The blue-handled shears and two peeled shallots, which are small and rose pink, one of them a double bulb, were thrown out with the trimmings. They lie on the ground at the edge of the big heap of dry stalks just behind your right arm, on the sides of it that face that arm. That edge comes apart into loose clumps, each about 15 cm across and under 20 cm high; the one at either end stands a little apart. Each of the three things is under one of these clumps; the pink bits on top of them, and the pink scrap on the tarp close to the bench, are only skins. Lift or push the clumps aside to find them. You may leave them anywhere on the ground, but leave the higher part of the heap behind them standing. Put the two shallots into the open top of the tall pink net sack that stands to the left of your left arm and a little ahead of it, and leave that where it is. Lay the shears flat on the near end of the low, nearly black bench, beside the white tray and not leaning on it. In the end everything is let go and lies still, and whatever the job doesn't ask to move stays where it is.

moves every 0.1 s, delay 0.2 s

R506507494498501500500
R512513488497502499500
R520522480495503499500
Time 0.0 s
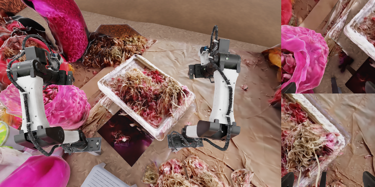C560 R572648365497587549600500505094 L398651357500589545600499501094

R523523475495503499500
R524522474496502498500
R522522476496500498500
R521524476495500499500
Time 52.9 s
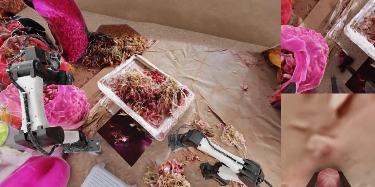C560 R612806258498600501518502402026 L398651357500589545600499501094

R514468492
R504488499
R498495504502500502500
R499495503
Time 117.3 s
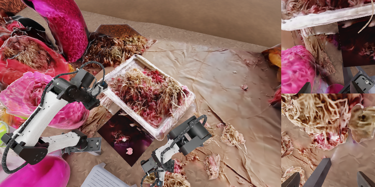C560 R535744259530593477407533515079 L437670336513595527563513423053

R513516477472481498506 L505509500
R508511478475485499500 L505509500
R506507480477487500506 L505509500
R504505481479489500506 L505507500
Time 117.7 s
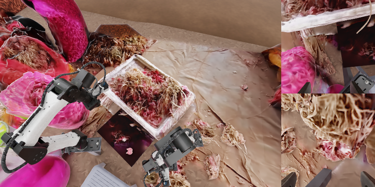C560 R542753257543585469410542490088 L437670336514595527562513423053

R502503482481491499500 L504504500
R500501483483493499500 L503502499
R499499483484494499500
R500498484485495499500
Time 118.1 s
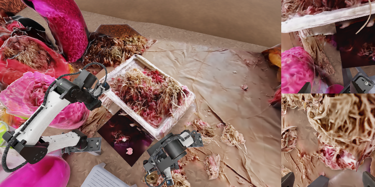C560 R546758255548580465413542476093 L438672336514596526561512422053

R501498485487496499500
R501498486488496498500
R500498487488497498500
R499496487489498498500
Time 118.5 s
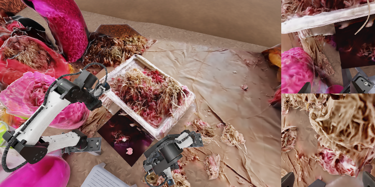C560 R547760254551577462414541469093 L439673336515596525561511422053

R499494488490499499500
R498492488491500499500
R498492489492500499500
R499492489492500498500
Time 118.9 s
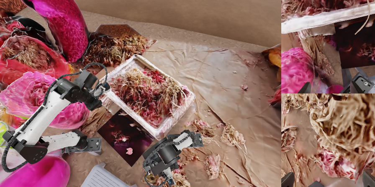C560 R547761254552576461415540466093 L439673336515596525561511422053

R499492489492500498500
R499493491493500498500
R499495494495500499500
R500496497
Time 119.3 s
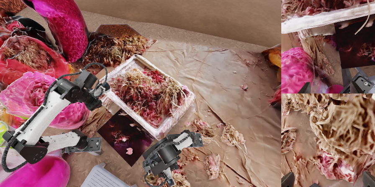C560 R547760252552574458415539464093 L439673336515596525561511422053

R501497499
hold
hold
hold
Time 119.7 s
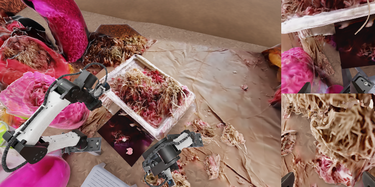C560 R547759251553573456416538462093 L439673336515596525561511422053

R503509498499500497500
R505520495497500495500
R508533492494500492500
R509541490492500491500
R509543486490500493500
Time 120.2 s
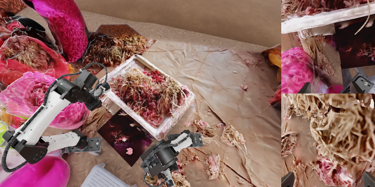C560 R548764250557569455418543462093 L439673336515596525561511422053

R508542483489500495500
R511536482491500498500
R514530483494500500500
R511522486496501501500
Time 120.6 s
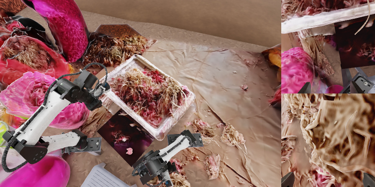C560 R551778246563560451422547458093 L439673336515596525561511422053

R505517487497503502500
R499512491498504502500
R498508494499503501500
R499506497499503500495
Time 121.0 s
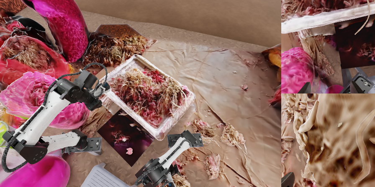C560 R555782243564559450423546455093 L439672336515596525561511422053

R500505499500502500495
R502505501500502500490
R502505501500502500490
R502504501500501500490
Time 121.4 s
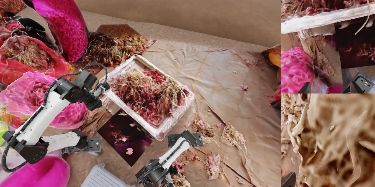C560 R554783242562559448422545456086 L439672336515596525561511422053

R501502501500501500490
R501501501500500500490
R501500501500500500490
R502500501501500499490
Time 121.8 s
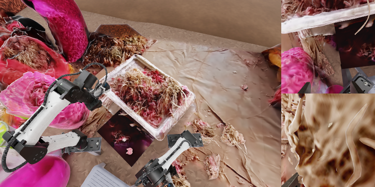C560 R554784242562559448421544457070 L439672336515596525561511422053

R501501502501500500490
R500501502501499501490
R500502502501499501490
R500502502501499501490
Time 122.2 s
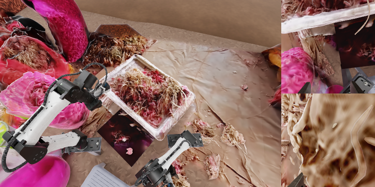C560 R555784242562558447422545458061 L439672336515596525561511422053

R500501502501499501490
R500501501501499501490
R500501501501499501495
R500501501501499501495
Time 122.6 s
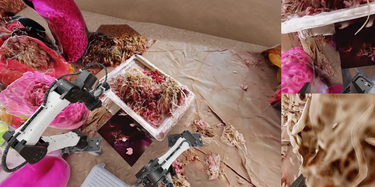C560 R555784242562558447422545458058 L439672336515596525561511422053

R502491505501499501495
R504481509501499501505
R506471513
R504464510
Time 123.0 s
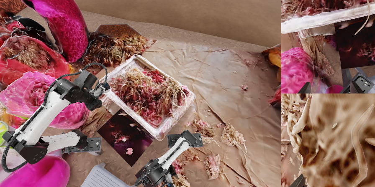C560 R556783244562559449422545457058 L439672336515596525561511422053

R498471502497502500500
R496481498497502499500
R497489497497502498500
R499490497498501497500
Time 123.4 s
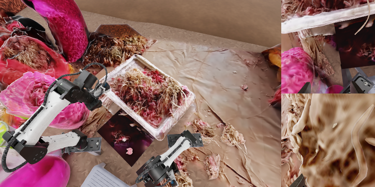C560 R557776247561561450421544457058 L439672336515596525561511422053

R499490497498502497500
R499490497498502497500
R498490496498502497500
R498491496497502498500
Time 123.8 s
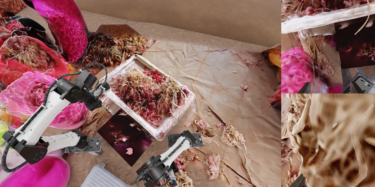C560 R557776247562561450421544457058 L439672336515596525561511422053

R500493497498501498500
R502496498498501498500
R503497499
R502499499
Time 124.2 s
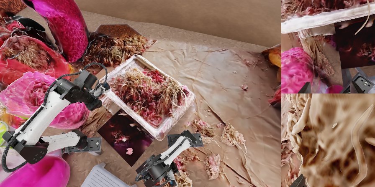C560 R556774247562560449421545457058 L439672336515596525561511422053

hold
hold
hold
hold
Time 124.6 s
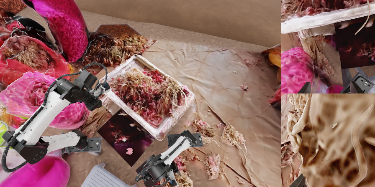C560 R557774247562559448422545457058 L439672336515596525561511422053

hold
hold
hold
hold
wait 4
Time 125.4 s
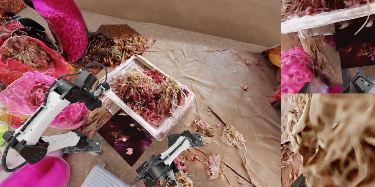C560 R557774246562559448421544457058 L439672335515596525561511422053

hold
R510500505501496499500 L506505493499503501500
R521498509501491499500 L511511485499506501500
R535498513501486499500 L517517477498509502500
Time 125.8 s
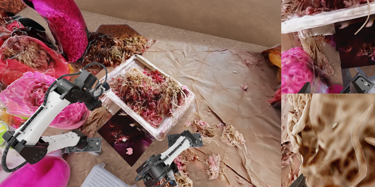C560 R557774246562559448421544457058 L439673335515596525561511421053

R546497516501482499500 L520519475499509501500
R550498514501480500500 L523519476500509501500
R548500510500480500500 L524519479501508500500
R545502503500481501500 L527518481502507499505
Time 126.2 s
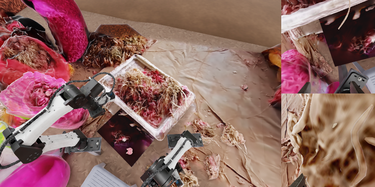C560 R569773249570559460431545444058 L445680324514598516547508412053

R543502498500483500500 L529518482503507498505
R542502494500484500500 L530518482503507498500
R542502493500485499500 L531519482502507498500
R538509492500488499500 L532520482501507498500
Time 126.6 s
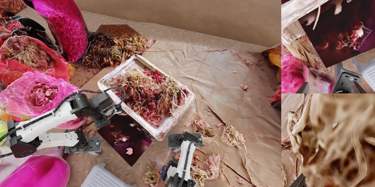C560 R583773251577560477445544429058 L451686314514598512535507407058

R535517492501491498500 L534523481501507499500
R524524490500496499500 L534523480501508499500
R515527488 L535523479500508498500
R506517488497503499500 L535522479500508498505
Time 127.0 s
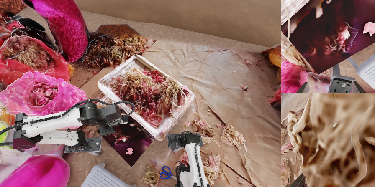C560 R596776252580559493459546421058 L458693305513599509522506403058

R501509488497503499500 L536523477500508498505
R500502488496502500537 L536523475499509498500
R500501489496501500537 L536524474499509498500
R500502490496501500521 L528517483499505497500
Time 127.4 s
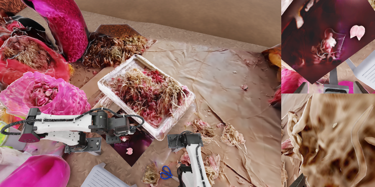C560 R599781251581559494459548422073 L466701296511599506508505400062

R499503491496501501500 L527516484498505497500
R499503493497500501500 L525514484498505497500
R499503496 L525516481498506498500
R499503499 L521512486498505497500
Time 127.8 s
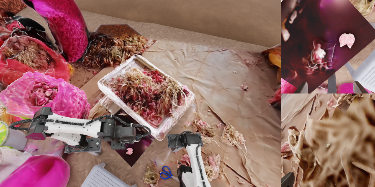C560 R599781249581558491459546421093 L472706290510599505500505400062

R499502501 L521509488497503496500
R499502502 L521507489497503497500
R499502502 L519509487497504498500
R499502502 L518508487497504498500
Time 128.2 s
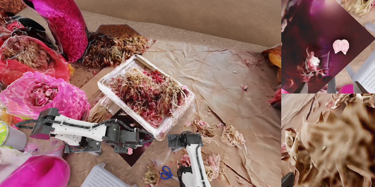C560 R599781248581558491459545421093 L475709287511599504495505400062

R499502502 L520504488497504497500
R499501501 L520503488497503497500
L520503488497503497500
L522502488496504496500
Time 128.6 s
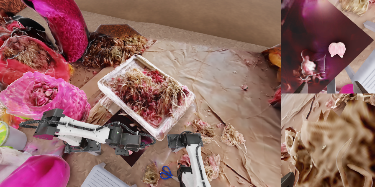C560 R599781248581558491459546421093 L476712285509600503492504400062

L521500490496503495500
L519499492497502496500
L517498493497502496500
L517498494497502496500
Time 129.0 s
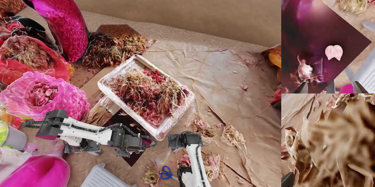C560 R599782248581558491459545421093 L477713283508600502491503400062

L516498494497502496500
L516498494497502496500
L513498495498502497500
L509499497
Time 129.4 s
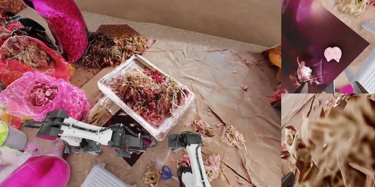C560 R599782249581559492459546421093 L478713283509600502490502401062

L504499499
hold
hold
hold
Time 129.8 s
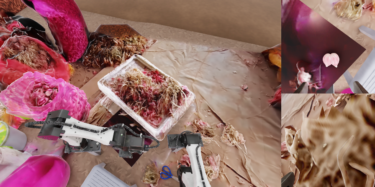C560 R599782249581559492459546421093 L481713282512599500489501401062

R495490500499500502500
R489481501499500504500
R480470501500501506500
R473463501499501508500
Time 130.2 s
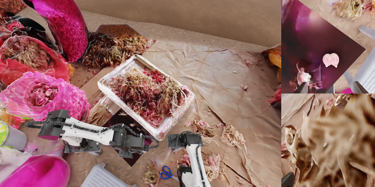C560 R598781249580559492459545421093 L481712282512599500488501401062

R471464504500500508500
R476475510507505508500
R482486515514511507500
R486494517518516506500
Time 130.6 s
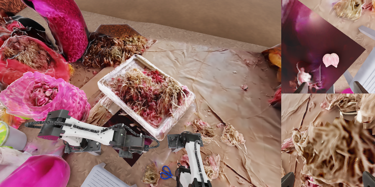C560 R590770246575565487453539421093 L481712282512599500488501401062

R486497514519521506500
R483498506518524506500
R480499500517525507500
R478501495515526507500
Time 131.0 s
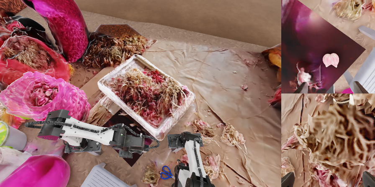C560 R586768251569571488440547435093 L481712282512599500488501401062

R478501495514526508500
R479501498515526508500
R479501498515526508500
R477501496514527508500 L498511500501499503500
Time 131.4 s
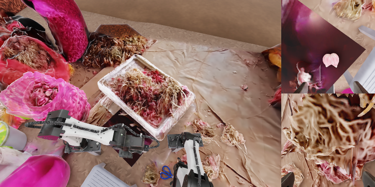C560 R580769251560579486423552462093 L481712282512599500488501401062

R476502496514527508500 L497522499501499507500
R477502498515527509500 L495536499502498511500
R478502499515527509500 L495543499502497512500
R479502501516527508500 L498540498501497507500
